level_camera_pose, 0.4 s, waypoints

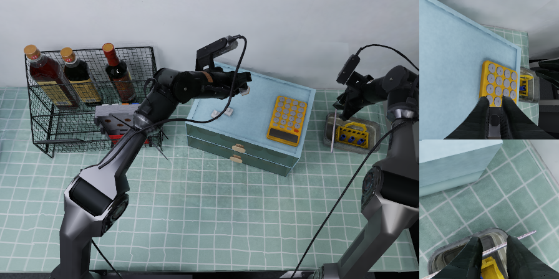R 383 763 481, -19 92 34, 57 -18 80, 17. L 85 636 447, 66 62 42, 72 -68 -15, 6. Camera 937, 1 90 43, 100 -1 0
R596691370481592534557482580017 L521659362566562542572432485006

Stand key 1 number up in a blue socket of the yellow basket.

R571674372453576545578512562018 L518634364588532535534406501002
